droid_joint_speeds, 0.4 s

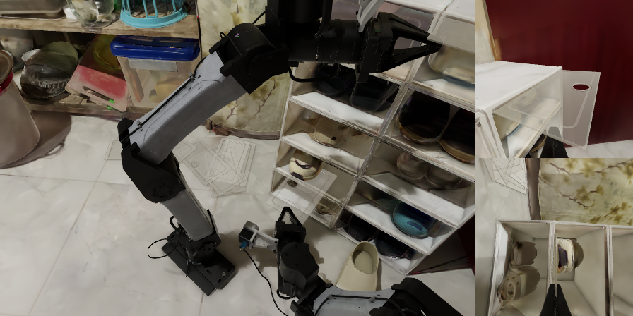R joints 82 122 57 61 43 -88, 190 184 135, 78 62 -6, 4 5 100, 2. L joints -29 76 112 -31 31 -3, 256 70 588, 50 -86 7, -86 -51 0, 0. Camera -196 5 786, 50 45 -74, 67 -74 0

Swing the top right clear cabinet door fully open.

[-0.01, 0.00, 0.00, -0.01, -0.02, 0.00, 1.00, 0.00, 0.11, 0.23, -0.08, 0.01, -0.01, 1.00]
